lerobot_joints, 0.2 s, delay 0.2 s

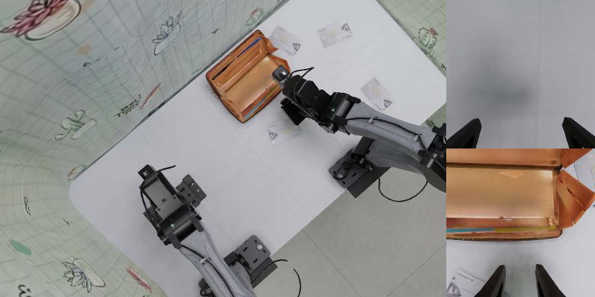R joints 16 66 30 -27 8 11, 249 -176 45, 46 0 -89, 5 -100 2, 35. L joints -3 69 54 -59 0 -3, 240 224 118, 25 0 -97, 0 -100 0, 91. Camera 173 115 1280, 7 -5 -100, -65 -76 0
{"right_j1.pos": 15.7, "right_j2.pos": 66.1, "right_j3.pos": 30.4, "right_j4.pos": -27.2, "right_j5.pos": 7.7, "right_j6.pos": 11.2, "right_grip.pos": 38, "left_j1.pos": -3.1, "left_j2.pos": 68.7, "left_j3.pos": 53.5, "left_j4.pos": -59.4, "left_j5.pos": -0.2, "left_j6.pos": -2.7, "left_grip.pos": 99}

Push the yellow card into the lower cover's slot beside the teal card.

{"right_j1.pos": 11.7, "right_j2.pos": 86.6, "right_j3.pos": 46.9, "right_j4.pos": -45.0, "right_j5.pos": 2.2, "right_j6.pos": 9.6, "right_grip.pos": 37, "left_j1.pos": -3.1, "left_j2.pos": 68.7, "left_j3.pos": 53.5, "left_j4.pos": -59.4, "left_j5.pos": -0.2, "left_j6.pos": -2.7, "left_grip.pos": 100}
